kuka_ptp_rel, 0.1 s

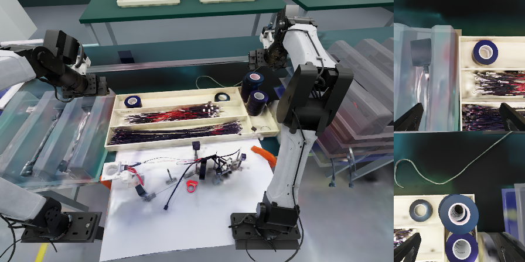R joints -8 128 129 -57 -6 -11, 557 -371 217, 56 3 -83, 7 -100 1, 94. L joints -8 94 81 -47 -8 -13, 412 273 203, 51 6 -86, 11 -99 -1, 94. Camera -72 -104 626, 59 0 -81, 0 -100 0

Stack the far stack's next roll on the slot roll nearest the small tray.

R: PTP_REL {A1 0.05, A2 -0.34, A3 -1.05, A4 0.85, A5 0.07, A6 0.21}
R: GRIP(94.6)
L: GRIP(94.6)
